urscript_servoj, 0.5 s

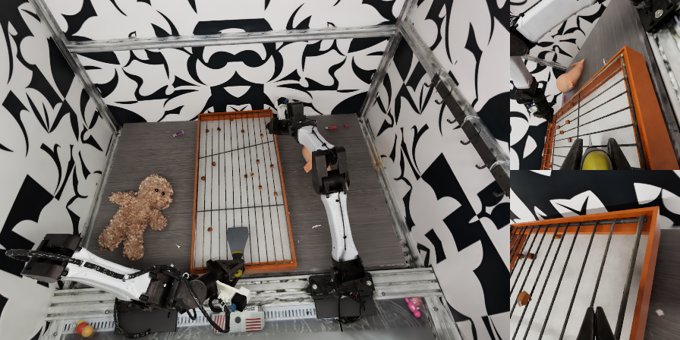R joints 9 148 125 -16 -28 16, 644 -126 81, 60 57 -57, 30 -81 -50, 0. L joints -104 56 16 18 -44 48, 44 10 149, 50 -80 -32, -51 2 -86, 20. Camera -187 -31 980, 56 -2 -83, -6 -100 -1
servoj([0.1522, 2.5837, 2.1743, -0.2767, -0.4884, 0.2845]) # right
rq_move(255) # right
servoj([-1.8066, 0.9743, 0.2708, 0.3085, -0.7691, 0.8436]) # left
rq_move(198) # left

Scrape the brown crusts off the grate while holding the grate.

servoj([0.1516, 2.6061, 2.1706, -0.3149, -0.4681, 0.2868]) # right
servoj([-1.2443, 1.0195, 0.2337, 0.5429, -0.1290, 1.0825]) # left
rq_move(255) # left
